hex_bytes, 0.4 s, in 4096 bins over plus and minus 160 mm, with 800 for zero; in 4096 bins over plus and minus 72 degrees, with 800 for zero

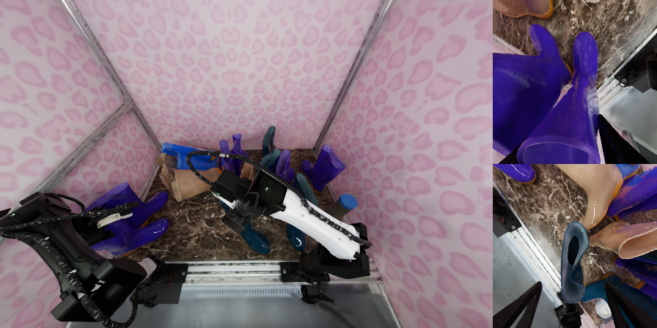R -31 500 203, -24 94 25, 53 -9 85, 92. L -510 563 164, -8 98 20, 53 21 -82, 60. Camera 799, -1 77 64, 100 1 0

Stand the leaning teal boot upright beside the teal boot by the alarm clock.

7B47E5A4D7EB76D8410088057FA7DC8097FF800007
